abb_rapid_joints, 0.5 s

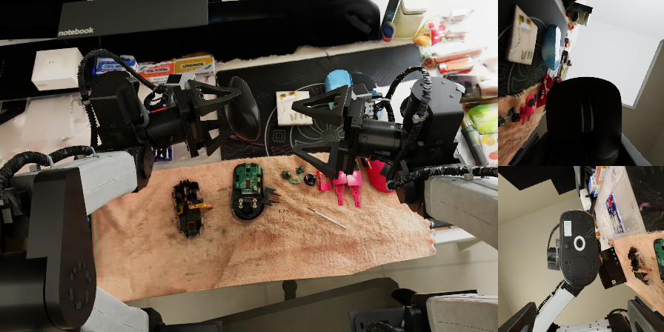R joints 1 84 25 41 -70 92, 295 -48 161, 32 94 -11, -32 0 -95, 85. L joints 0 98 40 32 73 -81, 349 51 148, 28 -95 -13, 29 -4 95, 60. Camera 5 12 692, 41 4 -91, -7 -100 -7
T_ROB_R: MoveAbsJ [0.5,83.5,25.3,41.0,-69.6,91.6], vmax, fine, tool0;
T_ROB_R: g_MoveTo 84.6;
T_ROB_L: MoveAbsJ [0.1,97.6,39.7,32.2,72.6,-81.0], vmax, fine, tool0;
T_ROB_L: g_MoveTo 59.6;

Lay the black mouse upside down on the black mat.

T_ROB_R: MoveAbsJ [3.6,86.4,27.9,45.6,-67.7,93.3], vmax, fine, tool0;
T_ROB_R: g_MoveTo 84.9;
T_ROB_L: MoveAbsJ [-1.7,99.0,37.9,47.5,69.2,-91.6], vmax, fine, tool0;
T_ROB_L: g_MoveTo 55.0;
